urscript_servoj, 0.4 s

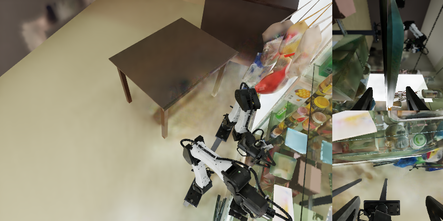R joints -22 63 91 -92 -9 -19, 191 -277 416, 46 -1 -89, -1 -100 1, 94. L joints -53 86 12 72 -41 -92, 287 35 269, 98 -20 -2, 2 1 100, 48. Camera -51 -518 1315, -27 46 -85, 86 51 0
servoj([-0.3841, 1.1034, 1.5846, -1.6027, -0.1656, -0.3348]) # right
rq_move(0) # right
servoj([-0.9168, 1.4992, 0.2172, 1.2566, -0.7191, -1.6034]) # left
rq_move(125) # left

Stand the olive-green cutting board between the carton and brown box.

servoj([-0.9052, 1.5126, 0.2247, 1.2660, -0.6820, -1.5711]) # left
rq_move(124) # left
